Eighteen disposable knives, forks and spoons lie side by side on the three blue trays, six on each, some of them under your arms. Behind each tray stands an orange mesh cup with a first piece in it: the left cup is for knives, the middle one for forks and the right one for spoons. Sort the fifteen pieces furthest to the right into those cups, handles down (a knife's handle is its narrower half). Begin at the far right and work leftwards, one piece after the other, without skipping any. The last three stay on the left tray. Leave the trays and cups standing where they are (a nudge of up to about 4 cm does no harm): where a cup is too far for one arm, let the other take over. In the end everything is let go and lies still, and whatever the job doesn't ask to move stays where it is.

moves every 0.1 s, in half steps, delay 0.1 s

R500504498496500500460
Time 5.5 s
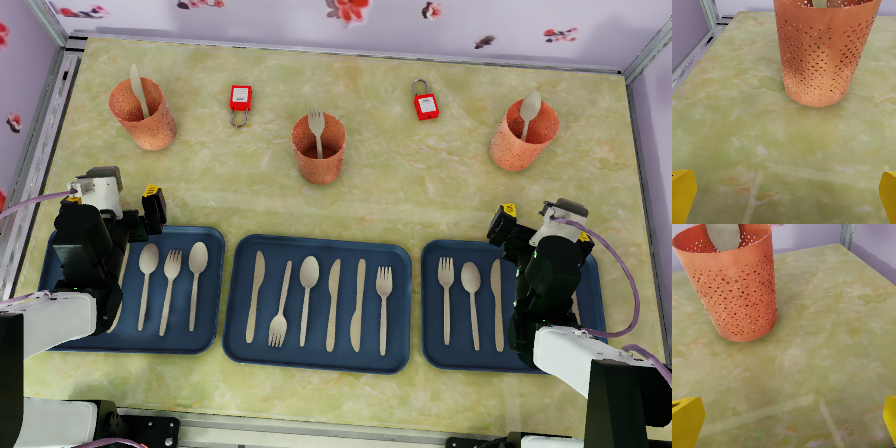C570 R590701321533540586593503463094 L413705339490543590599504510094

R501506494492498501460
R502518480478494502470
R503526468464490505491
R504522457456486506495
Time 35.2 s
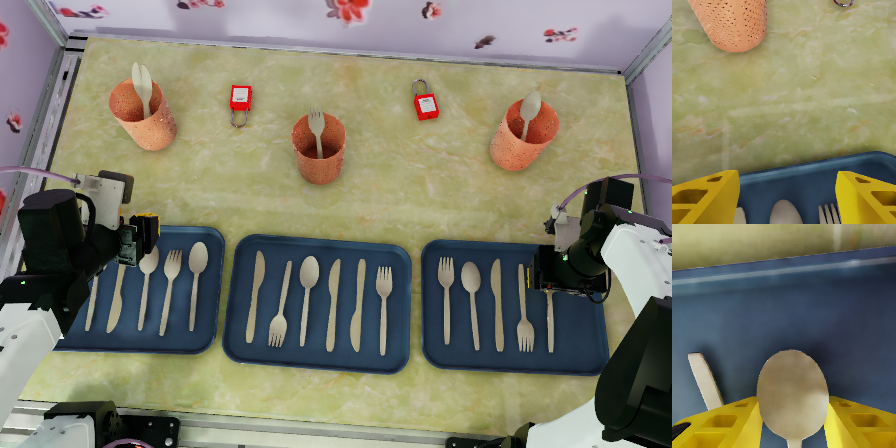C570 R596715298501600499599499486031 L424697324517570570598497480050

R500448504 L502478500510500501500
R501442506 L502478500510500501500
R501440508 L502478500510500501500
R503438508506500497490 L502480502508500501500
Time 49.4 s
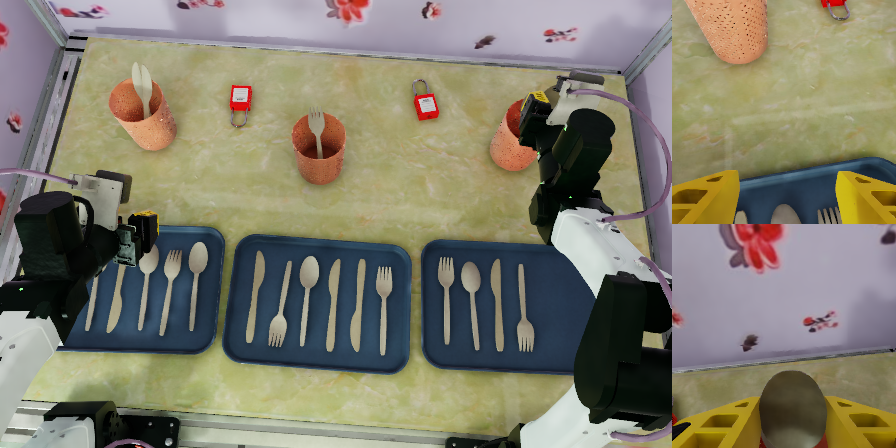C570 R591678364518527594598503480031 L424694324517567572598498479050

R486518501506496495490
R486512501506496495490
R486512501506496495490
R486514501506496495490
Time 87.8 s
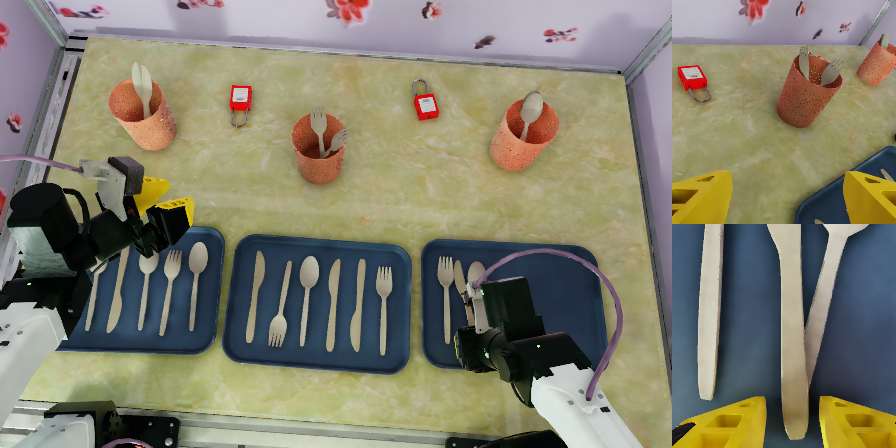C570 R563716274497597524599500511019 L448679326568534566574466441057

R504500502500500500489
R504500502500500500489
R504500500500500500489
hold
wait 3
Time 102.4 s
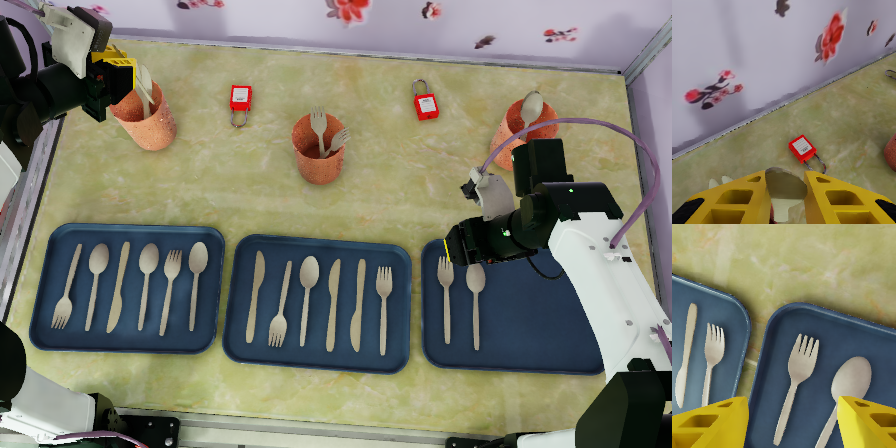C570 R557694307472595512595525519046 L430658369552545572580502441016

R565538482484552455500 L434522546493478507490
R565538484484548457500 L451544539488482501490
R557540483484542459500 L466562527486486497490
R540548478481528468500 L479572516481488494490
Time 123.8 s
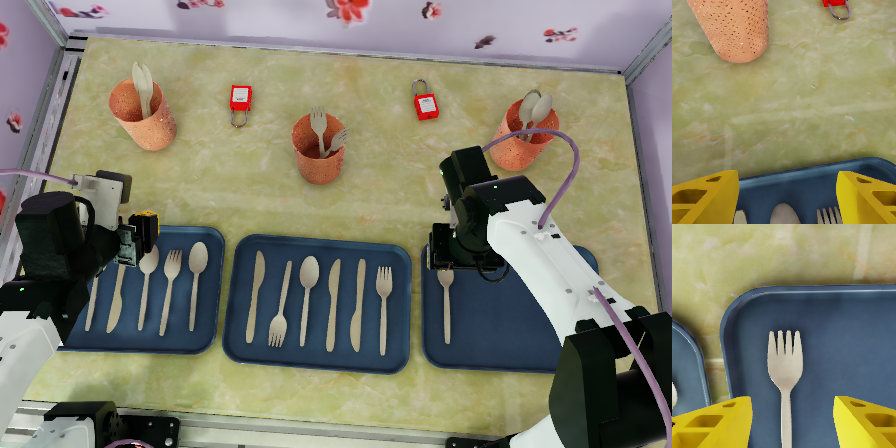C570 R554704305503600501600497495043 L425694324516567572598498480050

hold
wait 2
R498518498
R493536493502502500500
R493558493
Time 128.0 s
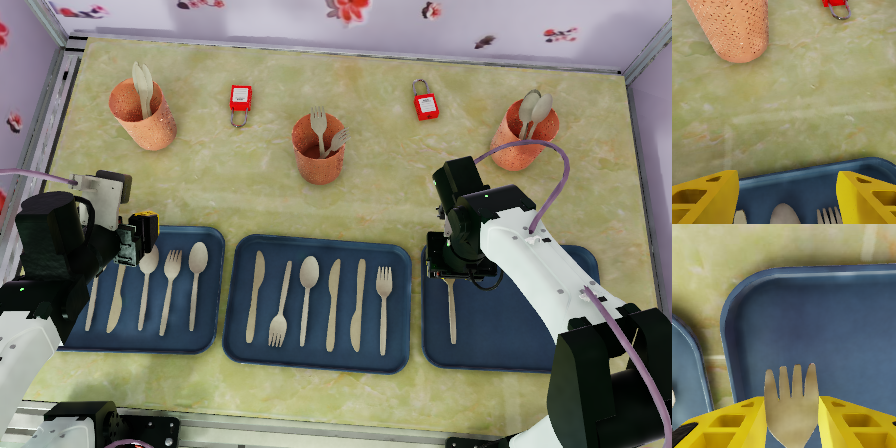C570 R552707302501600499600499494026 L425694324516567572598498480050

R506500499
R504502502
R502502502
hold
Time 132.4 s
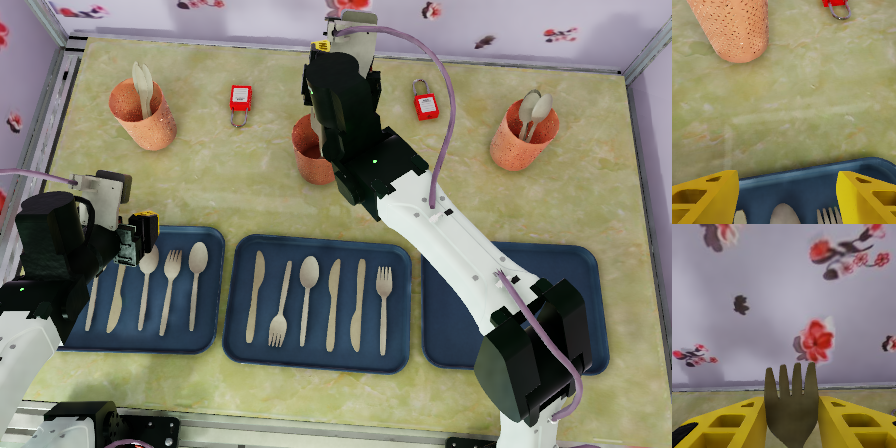C570 R505649365498524597599514499026 L425694324516567572598498480050

R467588493511498493490
R471582491513498493490
R471578489511498493490
R473580486511498493490
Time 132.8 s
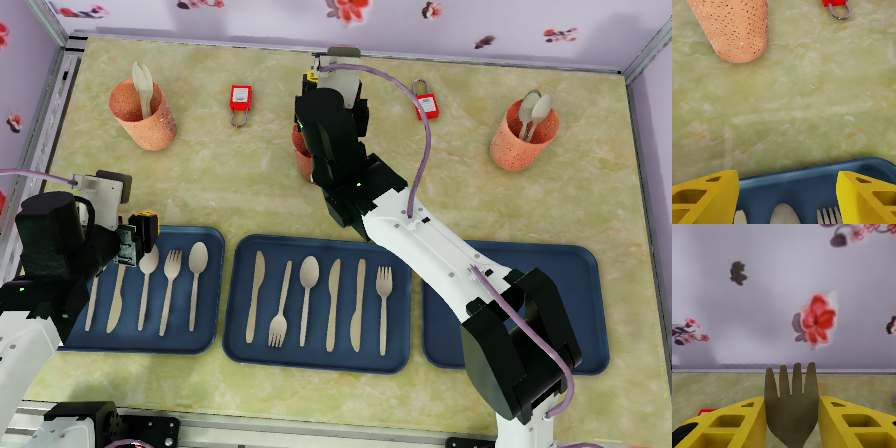C570 R503662363498524597600508499026 L425694324516567572598498480050

R474578484507496493490
R476576484505496493490
R479562488506496495490
R481554490506496495490
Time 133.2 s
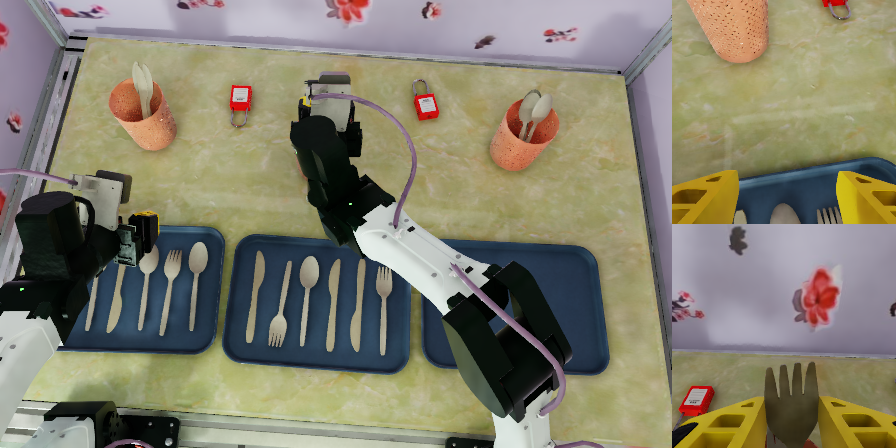C570 R501672360499525597600504500026 L425694324516567572598498480050

R483550489504496496490
R483548491
R483548491
R483548491502496496490
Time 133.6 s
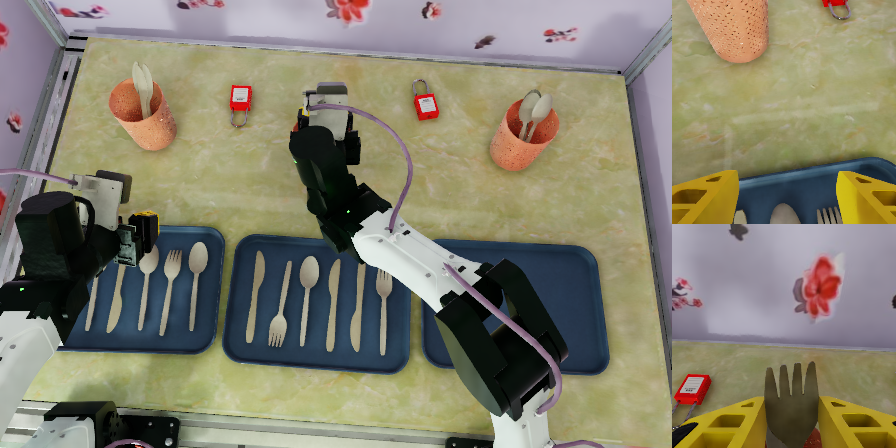C570 R501676359499526597600502501026 L425694324516567572598498480050

R483542491
R483538491
R485542491
R485546489502498496490
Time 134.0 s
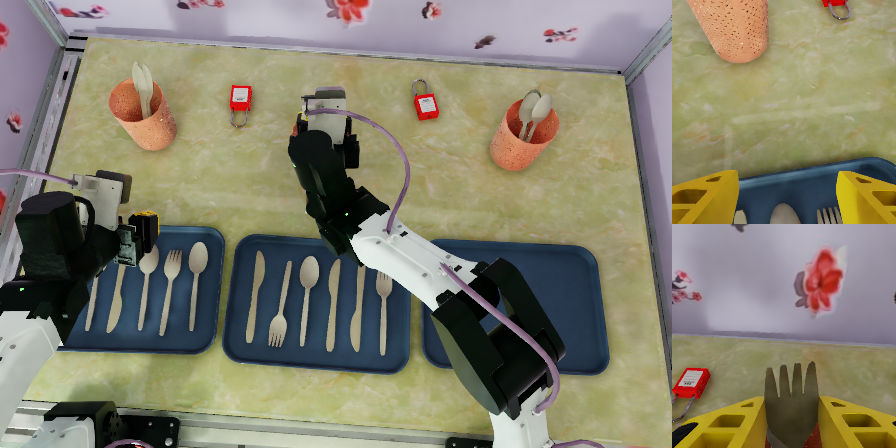C570 R501678358499527596600501501026 L424694324516567572598498480050

R485544491
R485536493
R488532495
R488530495
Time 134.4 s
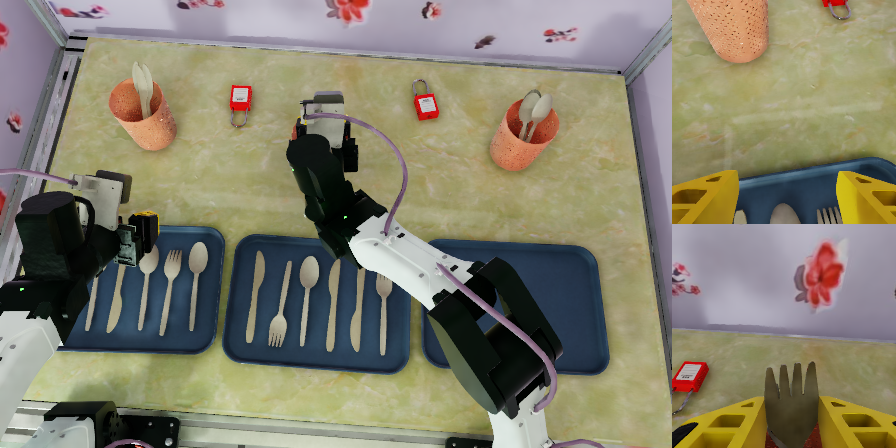C570 R501680358499527596600499501026 L424694324516567572598498480050

R488532495
R488530495
R488526495
R490510499
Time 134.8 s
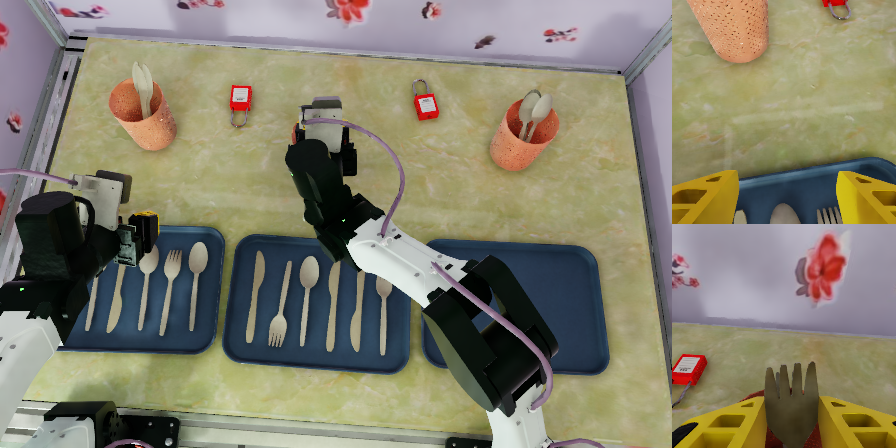C570 R500684357499528596600498502026 L424694324516567572598498480050

R494498501
hold
hold
hold
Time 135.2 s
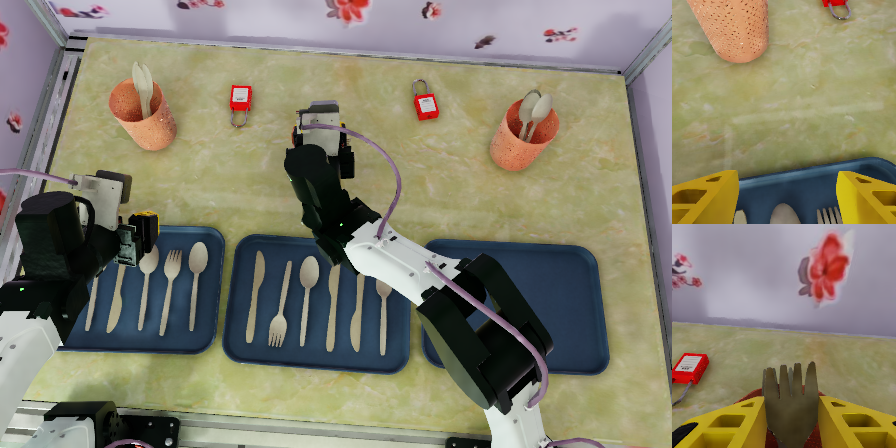C570 R499684357499526597600498502026 L424694324516567572598498480050

hold
R498498500498498502522
R498498500498498502522
R498498500498498502519
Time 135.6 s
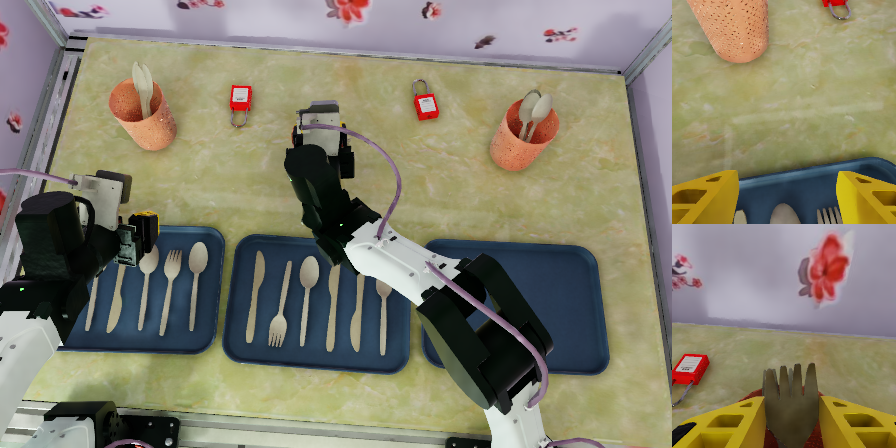C570 R499684357499526597600498502036 L424694324516567572598498480050

hold
hold
R500498498
R500496496
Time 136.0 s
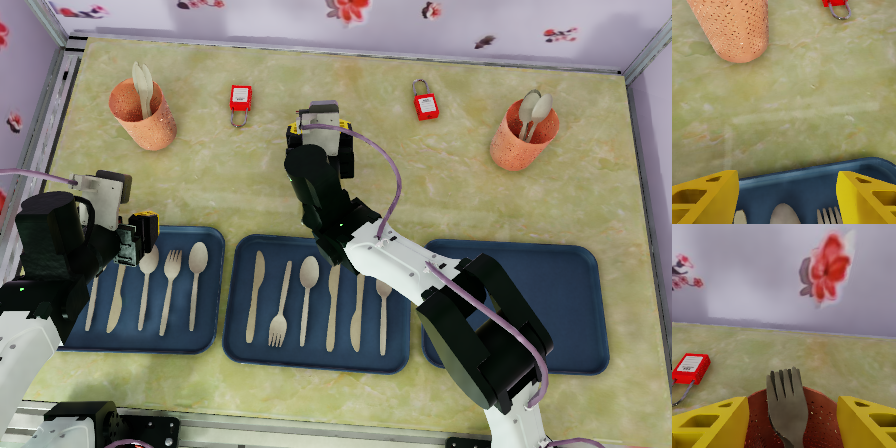C570 R499684357498526597600499503046 L424694324516567572598498480050

R501494494
R505482471498502500500
R507470449496502498500
R514474428486502499500
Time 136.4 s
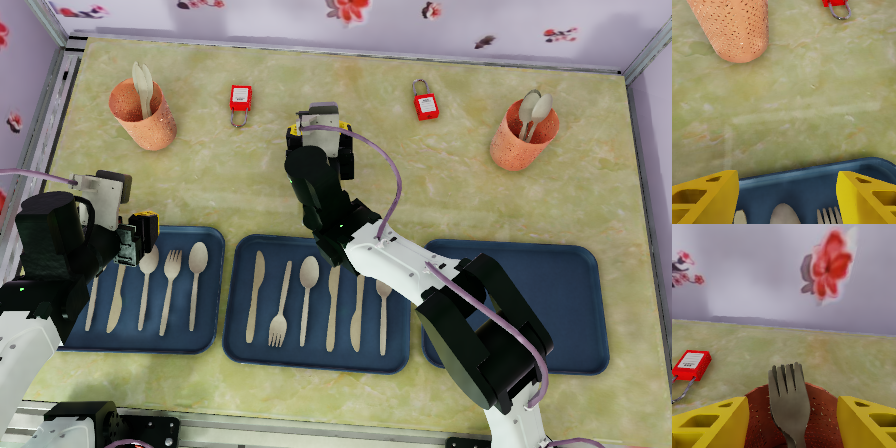C570 R499685356497527596600498503046 L424694324516567572598498480050

R519474420480504500500
R531488423472506499496
R540504426466508497500
R546516426460508498500
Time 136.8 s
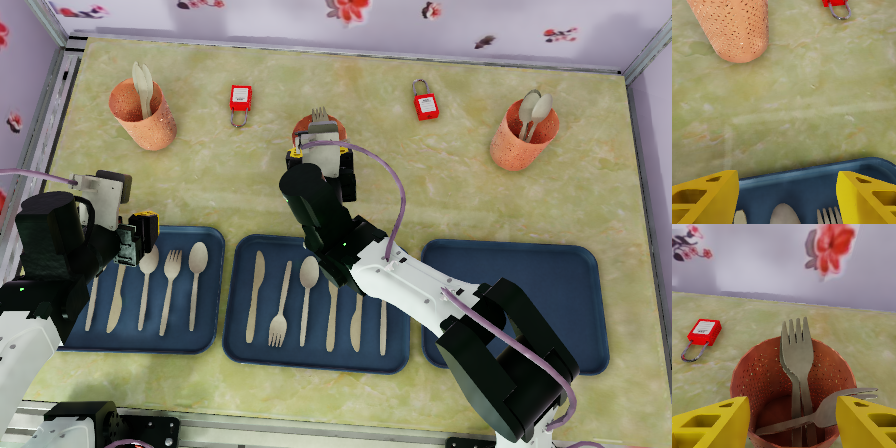C570 R500685345496538593600497505044 L424694324516567572598498480050

R545520420456506498500
R543526418452504498500
R539530416452504498500
R540530414450504499500
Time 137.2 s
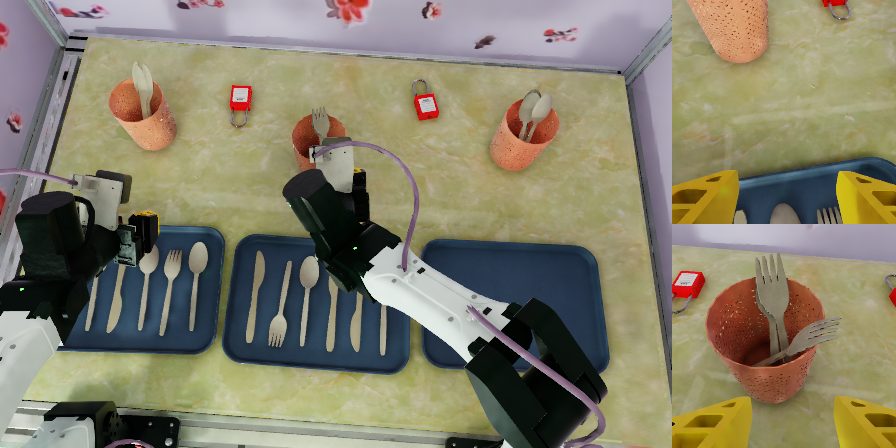C570 R505689335499556583600497503043 L424694324516567572598498480050

R540526412450504499500
R542516408450504500500
R544508410450504502500
R544504410448506503500
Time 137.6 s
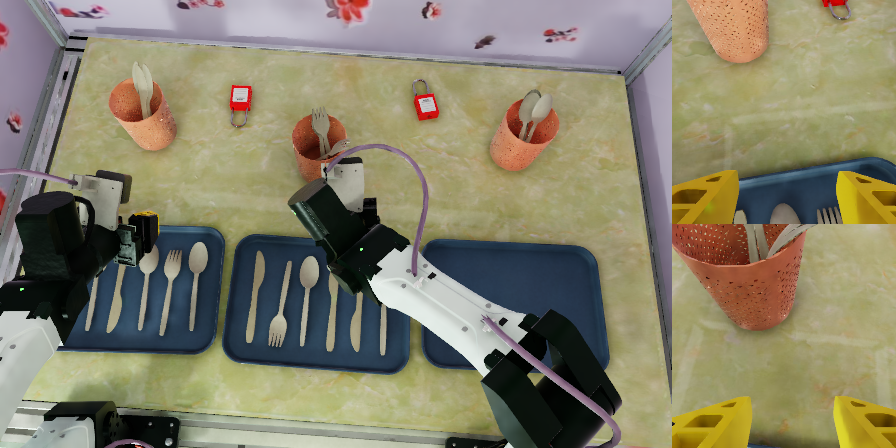C570 R509696324500575566600496504043 L424694324516567572598498480050

R546504411446506503500
R549498415444508503500
R551488425446512503500
R548482425448512505500
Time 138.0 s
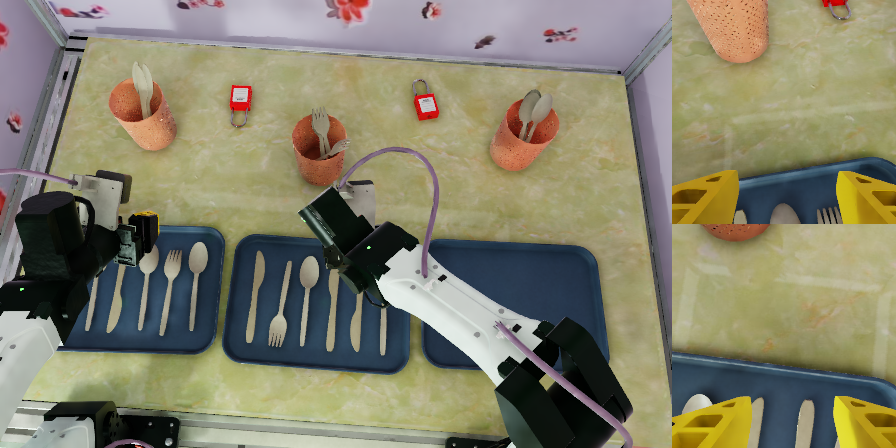C570 R514701312501590543600497504043 L424694324516567572598498480050

R543484422448510503500
R539488416448506503500
R533484421452504502500
R528482429458502502500
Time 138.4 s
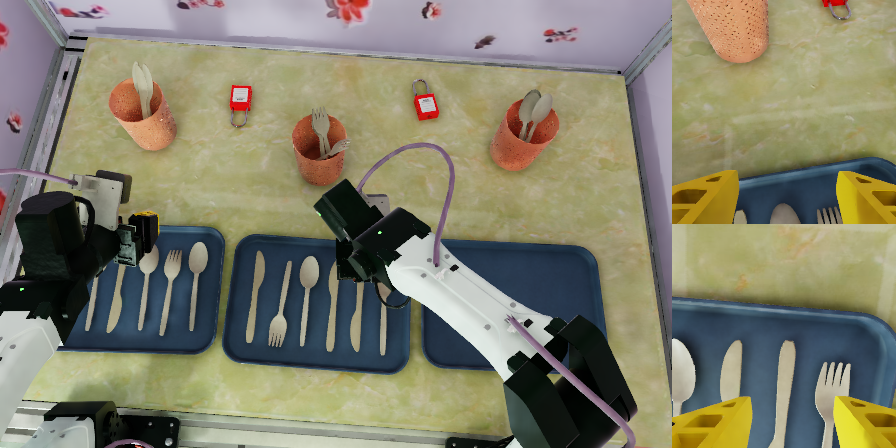C570 R518702303500598521600500501043 L424694324516567572598498480050

R528486455470506499500
R530488477478508498500
R532492493484508495500
R530496497486508495500
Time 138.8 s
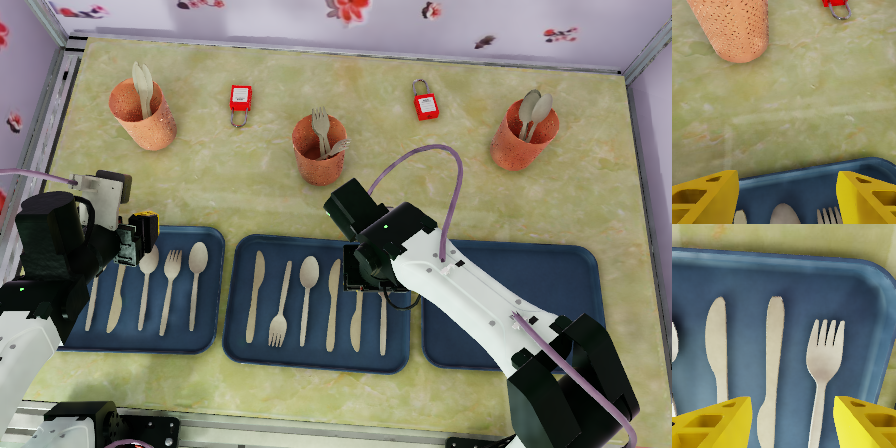C570 R521702298499600508600501499043 L424694324516567572598498480050

R528502497487508493500
R528504495487506493500
R526500498487506493500
R524498496489506493500
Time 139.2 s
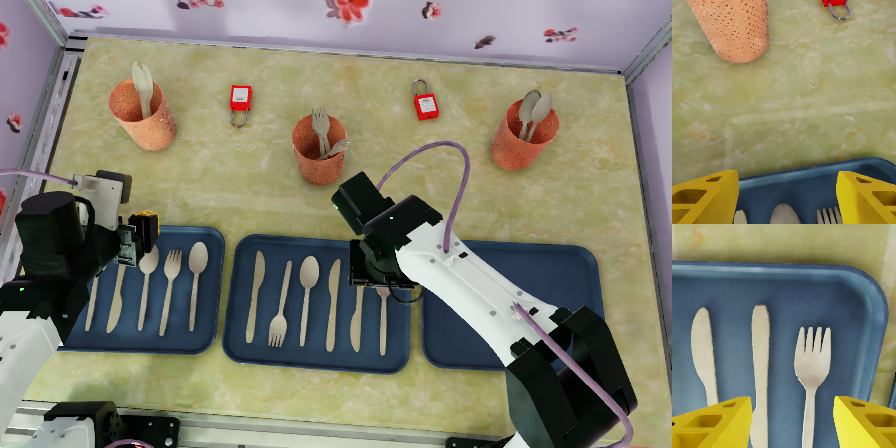C570 R523704300500600506600501496043 L424694324516567572598498480050

R522498496489504493500
R519496492489504493500
R519494492490504495500
R519492490491502495500
